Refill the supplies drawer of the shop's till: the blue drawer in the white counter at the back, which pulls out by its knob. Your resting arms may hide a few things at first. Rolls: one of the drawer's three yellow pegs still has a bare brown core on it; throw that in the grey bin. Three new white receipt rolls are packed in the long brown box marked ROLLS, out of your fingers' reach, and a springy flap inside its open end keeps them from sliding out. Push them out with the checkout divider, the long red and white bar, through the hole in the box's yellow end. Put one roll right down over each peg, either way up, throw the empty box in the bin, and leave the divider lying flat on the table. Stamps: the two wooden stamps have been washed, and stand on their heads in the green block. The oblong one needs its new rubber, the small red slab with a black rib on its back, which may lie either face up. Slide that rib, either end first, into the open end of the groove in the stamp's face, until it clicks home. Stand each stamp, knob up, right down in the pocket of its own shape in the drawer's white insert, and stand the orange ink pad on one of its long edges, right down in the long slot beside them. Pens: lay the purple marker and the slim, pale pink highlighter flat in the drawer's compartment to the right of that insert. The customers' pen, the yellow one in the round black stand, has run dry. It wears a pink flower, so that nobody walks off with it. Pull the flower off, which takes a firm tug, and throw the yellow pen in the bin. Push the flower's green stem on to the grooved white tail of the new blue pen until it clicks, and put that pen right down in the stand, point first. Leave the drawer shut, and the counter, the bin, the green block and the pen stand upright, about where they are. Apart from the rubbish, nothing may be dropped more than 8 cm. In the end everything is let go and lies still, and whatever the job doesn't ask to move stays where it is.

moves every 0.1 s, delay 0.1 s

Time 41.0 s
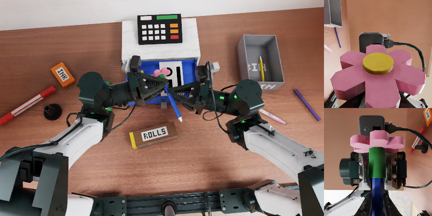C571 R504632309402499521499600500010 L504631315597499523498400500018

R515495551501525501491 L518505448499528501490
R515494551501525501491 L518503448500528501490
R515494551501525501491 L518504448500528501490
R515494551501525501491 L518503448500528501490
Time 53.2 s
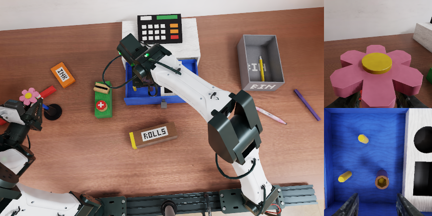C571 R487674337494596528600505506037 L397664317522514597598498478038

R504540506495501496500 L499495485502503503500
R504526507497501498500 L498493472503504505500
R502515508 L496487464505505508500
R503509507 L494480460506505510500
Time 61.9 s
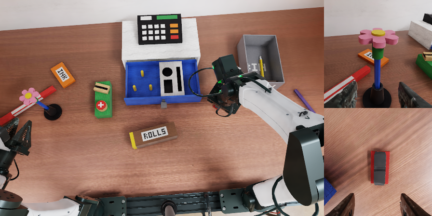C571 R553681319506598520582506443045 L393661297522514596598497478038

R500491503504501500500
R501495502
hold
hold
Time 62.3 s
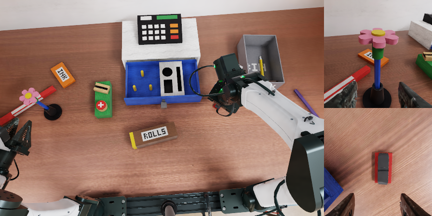C571 R553679320505597523582509443045 L393661297522514596598497478038

hold
hold
hold
hold
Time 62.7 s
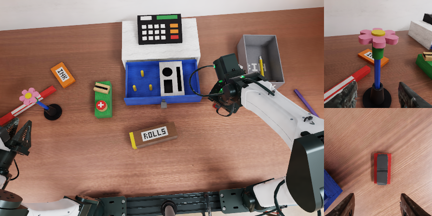C571 R553679320506597523582508443045 L393661297522514596598497478038

hold
R501507500499500500500
R503513501497500499500
R504526501495500499500
R505539500492500498500
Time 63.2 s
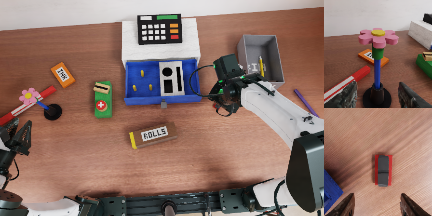C571 R553680321506597525582510443045 L393661297522514596598497478038

R505543497490500497500
R506540495490500497500
R505528498493500498500
R505522498494500499500
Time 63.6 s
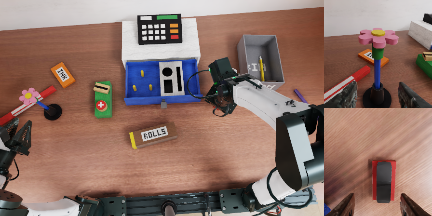C571 R553691321508598518582504442045 L393661297522514596598497478038

R505515498496500499500
R505511499497500500500
R504509498497500500500
R505510497496500499500
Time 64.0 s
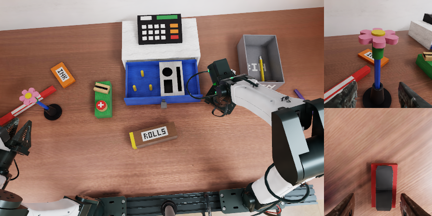C571 R553692322508598517582504442045 L393661297522514596598497478038

R504510497496500499500
R504510497496500499500
R504507498497500500500
R502503499
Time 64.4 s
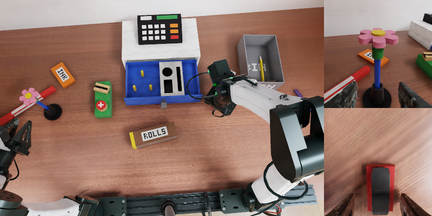C571 R554694321509599515581501442045 L393661297522514596598497478038

hold
hold
hold
hold
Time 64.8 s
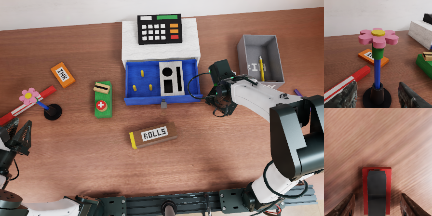C571 R555695321509599514581501442045 L393661297522514596598497478038

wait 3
R499500501500500500460
R499500501500500500460
R499500501500500500476
R499499501500500500476
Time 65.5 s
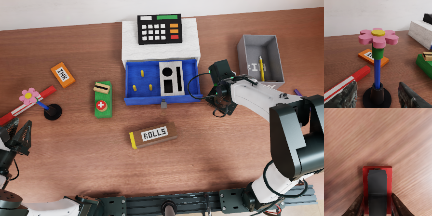C571 R554695320508599514582501442025 L393661297522514596598497478038

R499499501500500500476
R499490501 L502489502500501501500
R499481501 L504478503501502503500
R483464496505501514490 L508455506502504507507
R467448494510502527490 L509433509505505514507
R457435485515504538490 L518423515508509521500
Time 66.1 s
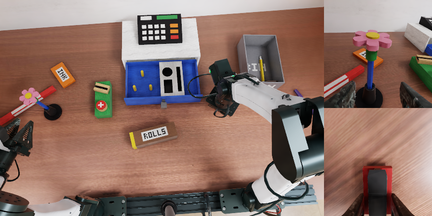C571 R551688319500599514581508442025 L395654297524515596597494477044

R456436473515505543490 L529426517509512523500
R457442467513505544490 L544436520510517525500
R457443466511504544490 L553441521513520529500
R457444464510502544490 L563448518516522532500
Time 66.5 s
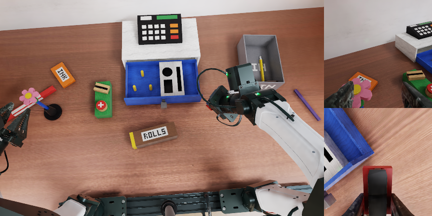C571 R539668311462586533567551445025 L408636303536514592591515462045

R457445461508499544490 L568453514518523533500
R458447458506495543490 L572461508520523532500
R459448457504490543490 L574468504523523532500
R460450454501484540490 L576478496525523530500
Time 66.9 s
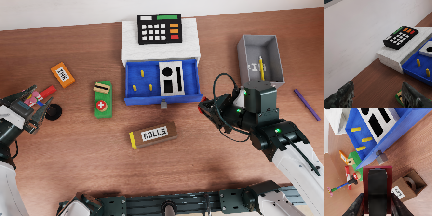C571 R527650303430555545538582458025 L431624306556511582567551446045

R460453452499479537490 L578490488524523526500
R461455452498475533490 L575498480524522524500
R464458452497472530490 L572500475526522523500
R466460457498471525490 L569502470529521523500
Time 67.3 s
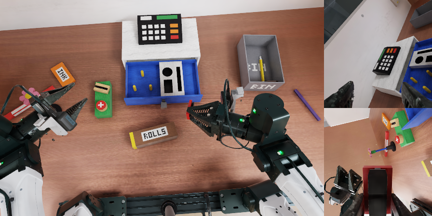C571 R516634294409525533516595472025 L453623302573509568539576448045

R467463461500471521490 L566504466531520522500
R467482472500479513490 L562505463530519519500
R468502482499487507490 L559506462529518516500
R473510488498493502490 L547505474519513510500
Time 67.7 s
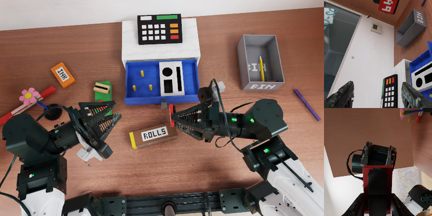C571 R502621285400500505500599483025 L479625288589507545507596472045

R479507491499496501490 L536504486510509505500
R489502496 L518502497503502502500
R496498499 L507502501
R500496501501503501490 L501502502
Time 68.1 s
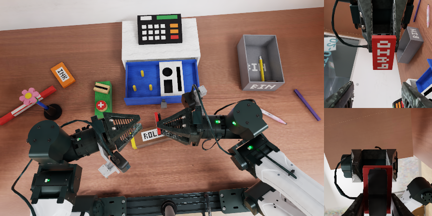C571 R496624283400501500501598481025 L487625284593507537500598481045

R500496500501502501490 L501502501
R500496500 L502501500
R500495499 L502501499
R501496499
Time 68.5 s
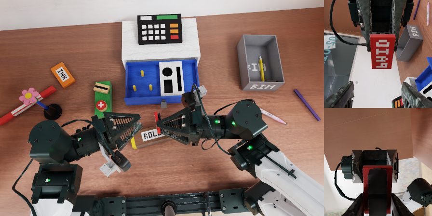C571 R496624283400501501501598481025 L488626284592507538500598481045

R501496499
R501497499
hold
hold
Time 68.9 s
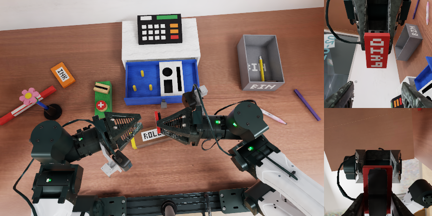C571 R496623283400500502500598482025 L488626284592508539500598480045

hold
hold
hold
hold
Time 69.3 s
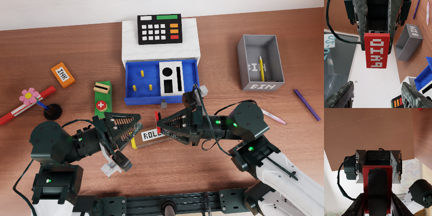C571 R496623283400500502500598482025 L488626284592507539500598480045

L503500504500498500500
L506499509500496500500
L512499511500495500500
L517500513499496500500
L517502511499497500500
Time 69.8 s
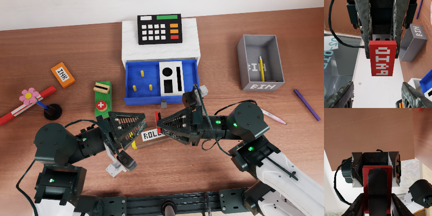C571 R496623283400500502500598482025 L492624285592505539501599485045

L515503511498498500500
L510502508
L507501506499499499500
L503499505
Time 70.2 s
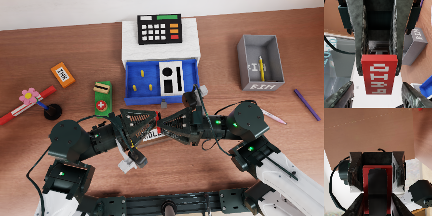C571 R496623283400500502500598482025 L497625286592505538501599484045

L501502504
L500503503
L500503503
L500503503
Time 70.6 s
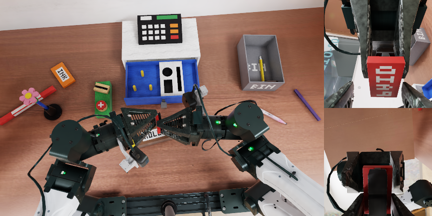C571 R496623283400500502500598482025 L497624287592505539502599484045

L500503502
L500502502
hold
hold
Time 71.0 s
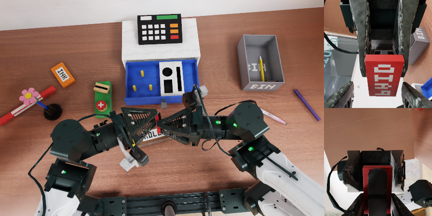C571 R496623283400500502500598482025 L497625287592505539502598483045

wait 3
L500501500
L500502500
L500502500
L500502500
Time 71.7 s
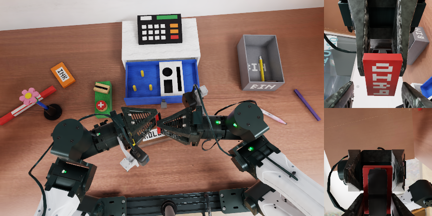C571 R496623283400500502500598482025 L497626287592506539501598482045

hold
hold
L500501500500500500460
L500500500500500500460
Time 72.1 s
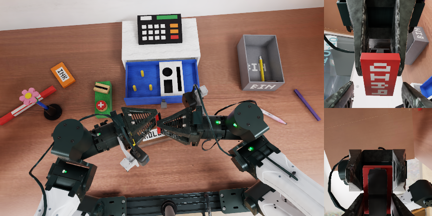C571 R496623283400500502500598482025 L497626287592506539501598482035

L500500500500500500475
L500500500500500500475
L500500500500500500475
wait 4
R501500501500501500509
hold
R502500501500501500514
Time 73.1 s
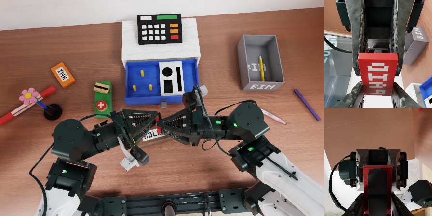C571 R496623283400500502500598483026 L497626287592506539501598482025

R502500501500500500513
R508501497500498500507
R514501494500496500500
R524501494500497500500 L497499500501500501490
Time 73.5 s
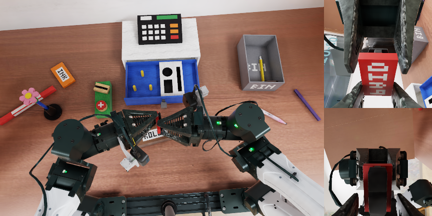C571 R497623282400500502500598483038 L497626287592506539501598482025

R531500496 L493499499
R524500499500499500500 L484506505499494504490
R513500500500499500500 L476512511498489506490
R505502499 L469526522492480511490
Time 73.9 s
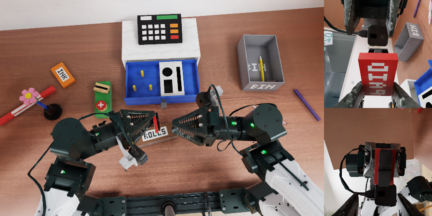C571 R506622282400499503499599484038 L494630289589511543500597476025

R503502500 L463540533485473515490
R502502500 L459547535482469519490
R502501500 L456546535482469522490
R502501501 L453540529483471524490
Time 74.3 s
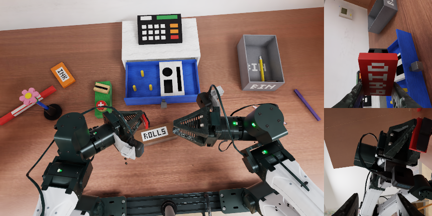C571 R506622282400500503499599484038 L483650295571541557492585448025

R502501501 L450538524483473526490
L448537515483475528490
L446537508482477529490
L444533500482480531490
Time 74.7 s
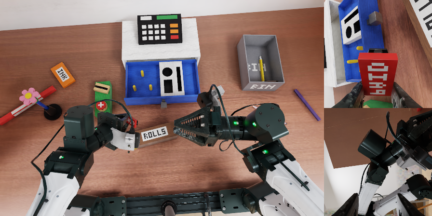C571 R506622282400500502499599483038 L471666296545570556487566426025

L442529495481483532490
L441523489481486534490
L441518486480488535490
L443513480479491534490
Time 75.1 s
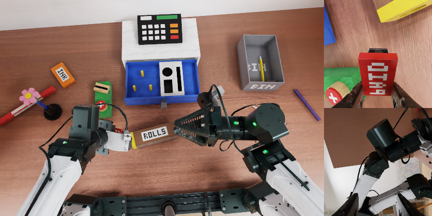C571 R506622282400500502499599483038 L455679288509593535483536408025

L445510476478494533490
L457511481483497525490
L469514487487499517490
L483517495493500509490
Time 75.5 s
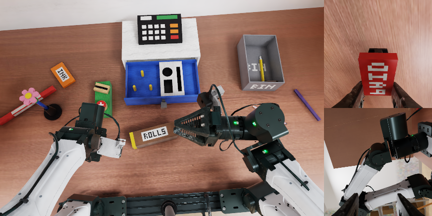C571 R506623282400500502499599483038 L440686278478597509483505402025

L492522497496501504490
L496518497
L496513495
L497506497
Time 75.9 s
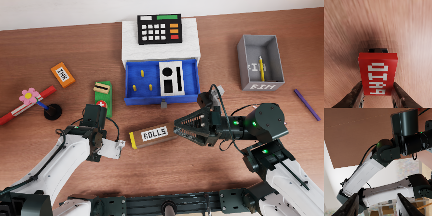C571 R506623282400500502499599483038 L439692278475597507483502402025

L497503498
L497502498
L497501499
L497501498
L497501498
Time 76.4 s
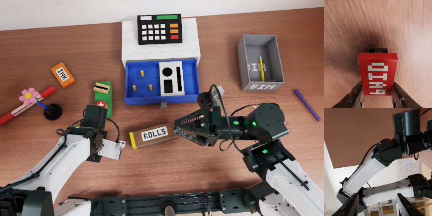C571 R506623282400500502499599483038 L438693278475597507482502402025

L497501498
L498501499
hold
hold
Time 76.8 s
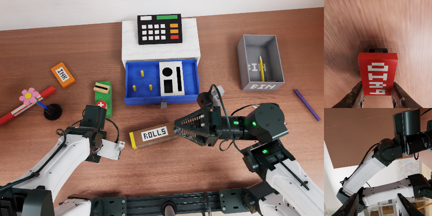C571 R506623282400500502499599483038 L438693278474597506482501402025

hold
hold
R491502514513505495540 L500499500500499500508
R481503528527509491540 L500499499
